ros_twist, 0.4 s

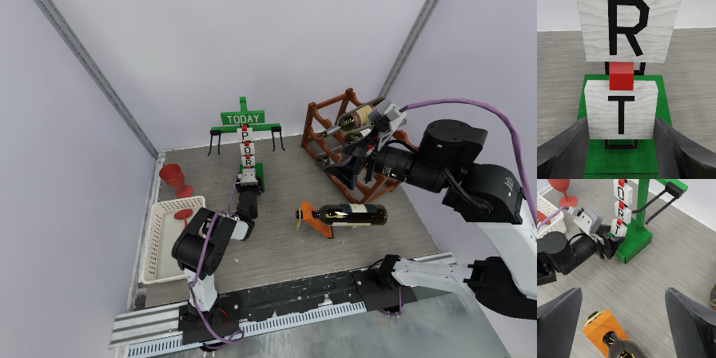R 244 -104 443, 73 62 -27, 65 -76 0, 69. L 448 112 113, 100 -10 -1, -10 -100 1, 50. Camera -27 107 824, 53 -8 -84, -17 -99 -1

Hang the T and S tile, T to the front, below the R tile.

right_twist: {linear: {x: 0.000, y: 0.000, z: 0.000}, angular: {x: 0.00, y: 0.00, z: 0.00}}
right_gripper: {position: 0.070}
left_twist: {linear: {x: -0.001, y: -0.002, z: -0.001}, angular: {x: 0.00, y: 0.00, z: 0.00}}
left_gripper: {position: 0.042}
